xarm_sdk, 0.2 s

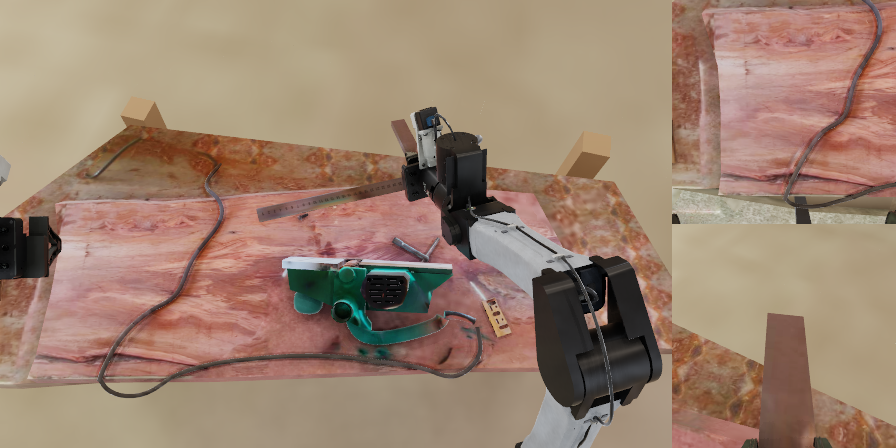R 524 -182 137, 85 21 -49, 27 -96 5, 26. L 278 356 314, 46 1 -89, -1 -100 -1, 92. Camera -12 -30 893, 47 -1 -88, -3 -100 0
right.set_servo_cartesian([523.7, -182.2, 136.7, 173.8, -60.5, 21.2])
right.set_gripper_position(240)
left.set_servo_cartesian([277.8, 356.4, 314.1, -179.1, -27.7, -0.9])
left.set_gripper_position(850)

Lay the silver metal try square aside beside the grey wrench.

right.set_servo_cartesian([513.8, -224.6, 129.7, 172.7, -60.8, 18.1])
right.set_gripper_position(72)
left.set_servo_cartesian([277.9, 356.4, 314.2, -179.1, -27.7, -0.9])
